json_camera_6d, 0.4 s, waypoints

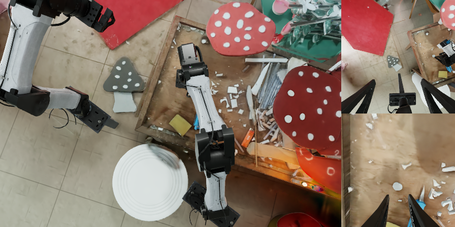R 74 -124 994, 4 -2 100, 100 9 -3, 40. L -211 -302 755, 28 -20 94, 79 60 -11, 94. Camera 1010, 0 -15 -99
{"right": {"position": [0.074, -0.124, 0.994], "rotation": [0.089, -0.996, -0.022, 0.995, 0.090, -0.034], "gripper": 0.040}, "left": {"position": [-0.211, -0.302, 0.755], "rotation": [0.539, -0.775, -0.329, 0.793, 0.599, -0.112], "gripper": 0.094}}

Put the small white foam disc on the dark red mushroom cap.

{"right": {"position": [0.072, -0.119, 1.030], "rotation": [0.097, -0.995, -0.019, 0.995, 0.098, -0.022], "gripper": 0.041}, "left": {"position": [-0.211, -0.302, 0.755], "rotation": [0.539, -0.775, -0.329, 0.793, 0.599, -0.112], "gripper": 0.095}}
